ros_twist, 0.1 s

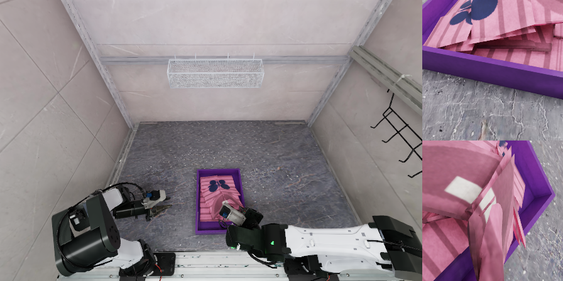R 166 -50 108, 77 16 -62, 60 -50 62, 12. L 206 245 86, 30 -86 -41, -95 -31 -6, 30. Camera -51 68 801, 64 0 -77, -1 -100 0

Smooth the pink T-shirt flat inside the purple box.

right_twist: {linear: {x: -0.004, y: -0.001, z: -0.024}, angular: {x: -0.05, y: -0.02, z: 0.00}}
right_gripper: {position: 0.007}
left_twist: {linear: {x: 0.000, y: 0.000, z: 0.000}, angular: {x: 0.00, y: 0.00, z: 0.00}}
left_gripper: {position: 0.030}
